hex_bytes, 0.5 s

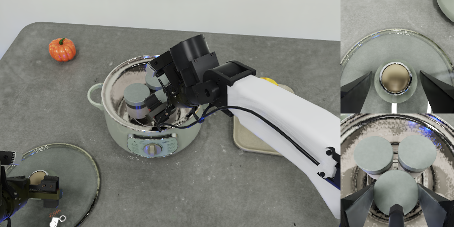R -14 483 398, -43 77 47, 74 1 67, 61. L -280 549 230, 5 77 64, 100 0 -7, 70. Camera 605, 0 80 60, 100 0 0

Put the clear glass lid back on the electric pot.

8057F77FB8088047F83038027FE7FF8127FC7FAFFF
